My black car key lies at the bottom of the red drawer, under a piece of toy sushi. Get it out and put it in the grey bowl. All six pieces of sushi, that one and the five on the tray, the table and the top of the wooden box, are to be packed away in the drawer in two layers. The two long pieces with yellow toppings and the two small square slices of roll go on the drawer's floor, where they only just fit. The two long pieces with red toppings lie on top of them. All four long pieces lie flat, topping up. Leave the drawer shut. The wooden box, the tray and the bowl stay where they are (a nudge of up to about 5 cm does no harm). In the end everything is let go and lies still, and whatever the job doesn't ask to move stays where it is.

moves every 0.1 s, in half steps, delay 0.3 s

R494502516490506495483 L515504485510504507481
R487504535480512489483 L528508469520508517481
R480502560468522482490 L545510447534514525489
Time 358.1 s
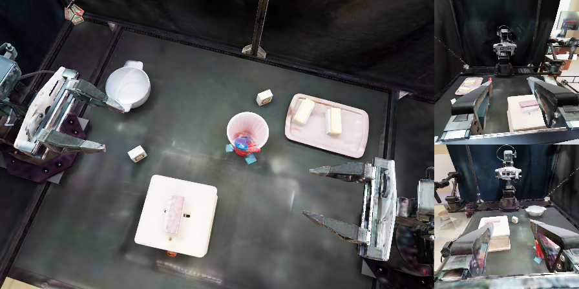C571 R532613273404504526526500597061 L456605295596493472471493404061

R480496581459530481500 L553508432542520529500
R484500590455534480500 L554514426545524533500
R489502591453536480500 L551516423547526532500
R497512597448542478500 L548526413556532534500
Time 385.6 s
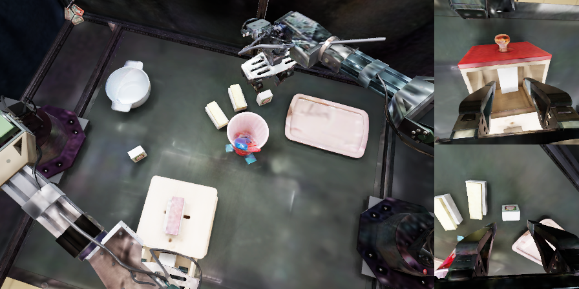C571 R532669352499600501592501540053 L466666239491600501403491522048

R503528497
R503522497
R501520498
R501520498
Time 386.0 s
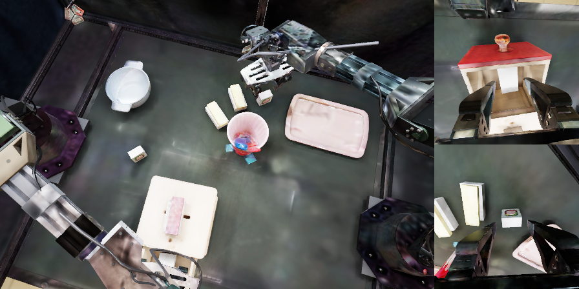C571 R532674352499600501592501540053 L466666239491600501403491522048

R501520498
R501514498
R501508498
hold
hold
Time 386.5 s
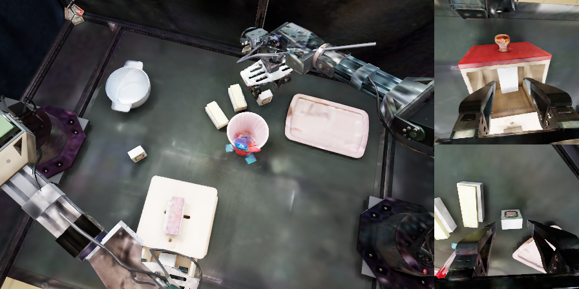C571 R532675351500600500592500540053 L466666239491600501403491522048

hold
hold
hold
hold
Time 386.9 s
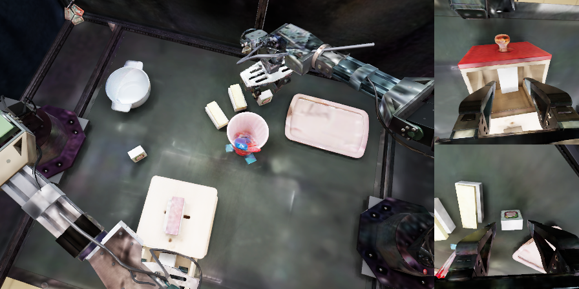C571 R532676351500600499592500540053 L466666239491600501403491522048

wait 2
R500498500500500500472
R500500500500500500472
R500500500500500500483
R500498500500500500491
R500500500500500500491
R501498502501500502490
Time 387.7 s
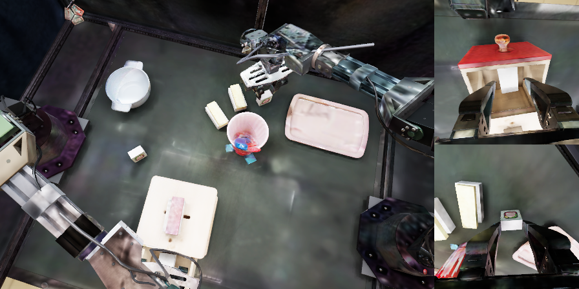C571 R532676351500600499592500540035 L466666239491600501403491522048

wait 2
R500480500
R500460500
R499436502500484500490
R495412512503468503490
R492426517506446505490
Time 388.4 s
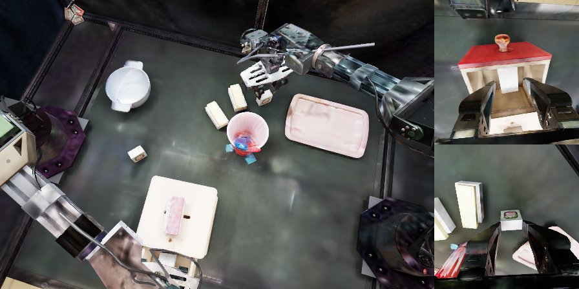C571 R532676351500600498592500540035 L466666239491600501403491522048

R493450519506430505490
R493466519504422505490
R491474519504420505490
R493482519503422503490
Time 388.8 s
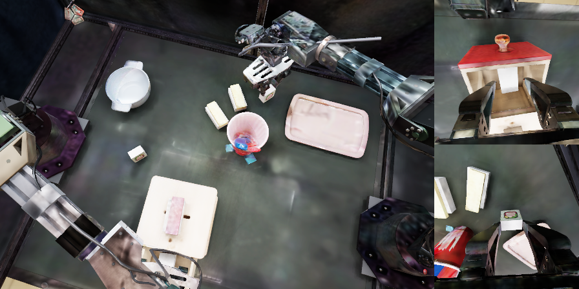C571 R532669351501600496578501562036 L466666239491600501403491522048

R493488519503422503490
R494512514502440501490
R495534512501458502490
R496544509501478502490
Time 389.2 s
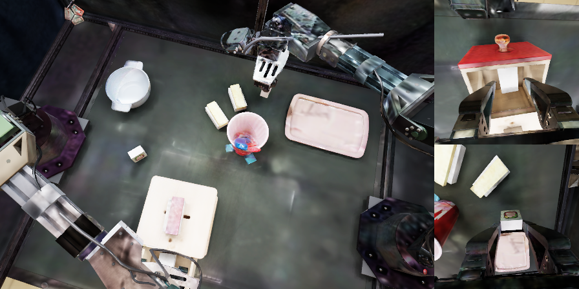C571 R531666353500600497536502593036 L466666239491600501403491522048

R499546504500492500490
R500542500
R500534500
R500522500
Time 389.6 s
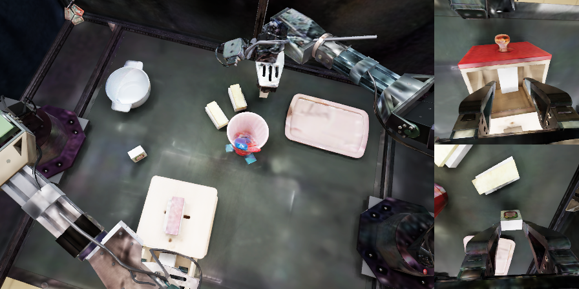C571 R530671355500600498512502599035 L466666239491600501403491522048

R500512500
R499504498
hold
hold
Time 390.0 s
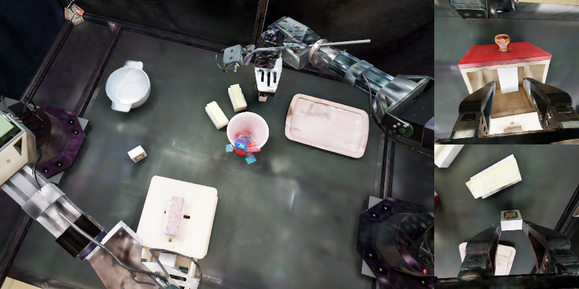C571 R530675355500600498511502599035 L466666239491600501403491522048

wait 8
R498498501500500500514 L500514500
R498498501500500500513 L501526498
R498498501500500500509 L499524498
R499498502 L497522503
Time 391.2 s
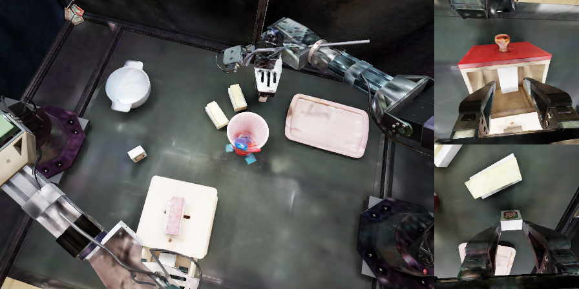C571 R530676355500600498511502599037 L466666239491600501403491522048

R497478503 L493522506501500504475
R499456502 L493520504504500505475
R494422502503498503500 L495516504503500503486
R488392503508496506500 L497512503
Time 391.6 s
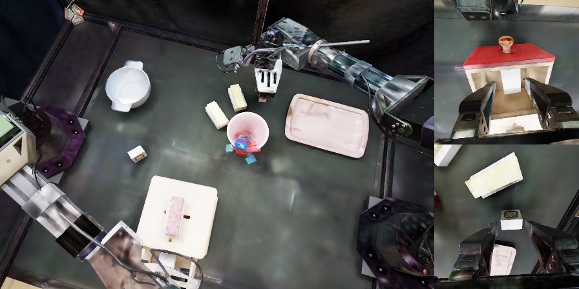C571 R530676355501600497511502599047 L467666238493600500403493522043

R449370504530484516511 L499512502
R413370500547472526511 L499512502
R383370484558462533507 L499510502
R376376467558458535500 L499506502
